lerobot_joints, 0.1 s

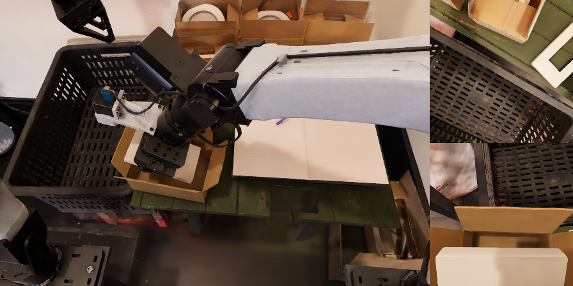R joints 63 109 81 -30 -12 -18, 188 136 104, 6 57 -82, 99 -11 0, 72. L joints -3 106 106 -79 16 54, 381 239 195, 16 -29 -94, -86 -51 1, 41. Camera -65 -11 550, 52 7 -85, 8 -100 -4
{"right_j1.pos": 63.2, "right_j2.pos": 109.1, "right_j3.pos": 81.5, "right_j4.pos": -29.6, "right_j5.pos": -11.6, "right_j6.pos": -17.8, "right_grip.pos": 77, "left_j1.pos": -3.5, "left_j2.pos": 106.4, "left_j3.pos": 106.3, "left_j4.pos": -79.2, "left_j5.pos": 16.3, "left_j6.pos": 54.0, "left_grip.pos": 43}

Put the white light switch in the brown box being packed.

{"right_j1.pos": 63.1, "right_j2.pos": 112.4, "right_j3.pos": 78.3, "right_j4.pos": -24.0, "right_j5.pos": -11.5, "right_j6.pos": -17.7, "right_grip.pos": 70, "left_j1.pos": -3.5, "left_j2.pos": 106.4, "left_j3.pos": 106.3, "left_j4.pos": -79.2, "left_j5.pos": 16.3, "left_j6.pos": 54.0, "left_grip.pos": 42}
